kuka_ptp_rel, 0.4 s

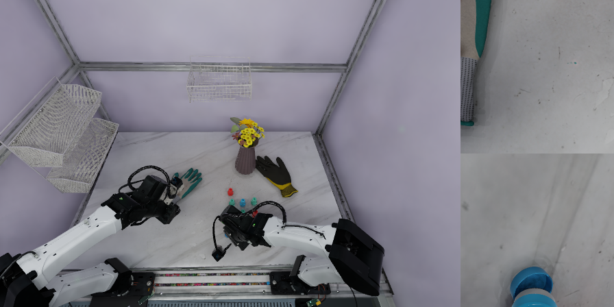R joints 59 76 37 -27 6 -78, 156 -69 47, 29 30 -91, 64 65 42, 17. L joints -34 64 46 -43 1 2, 222 150 125, 40 -28 -87, -58 -81 0, 49. Camera -128 -52 866, 64 -1 -77, -1 -100 1

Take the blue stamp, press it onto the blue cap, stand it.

R: PTP_REL {A1 -0.04, A2 -0.15, A3 -0.18, A4 0.09, A5 -0.23, A6 0.02}
R: GRIP(0.0)
L: PTP_REL {A1 0.00, A2 -0.01, A3 0.00, A4 -0.17, A5 0.00, A6 0.00}
L: GRIP(50.0)
